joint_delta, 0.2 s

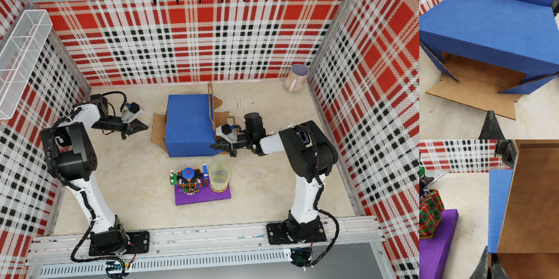R joints 18 114 49 28 -67 -34, 330 -35 91, 2 97 -24, 100 -2 -1, 2. L joints 10 121 89 -56 57 83, 419 235 111, 16 -82 -54, -97 -24 7, 0. Camera -111 3 874, 51 -3 -86, -6 -100 0

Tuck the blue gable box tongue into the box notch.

R501500495506500488498 L525500476528521556500
